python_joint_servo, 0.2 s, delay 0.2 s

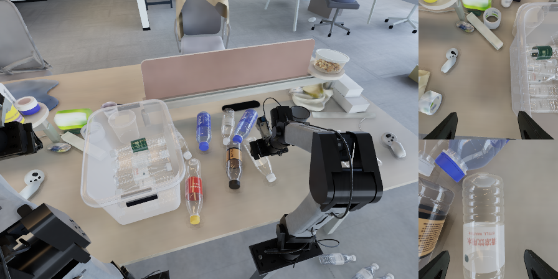R joints -15 87 50 -27 -7 -14, 336 -295 73, 45 1 -89, 2 -100 0, 86. L joints 35 92 116 -85 17 28, 305 387 339, 54 3 -84, 6 -100 1, 70. Camera -115 45 719, 65 -18 -74, -26 -97 0
right.servo_j([-0.253, 1.523, 0.867, -0.467, -0.122, -0.248])
right.gripper.move(0.086)
left.servo_j([0.618, 1.598, 2.018, -1.489, 0.298, 0.481])
left.gripper.move(0.070)

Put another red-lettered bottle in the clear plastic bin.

right.servo_j([-0.245, 1.627, 0.774, -0.313, -0.121, -0.245])
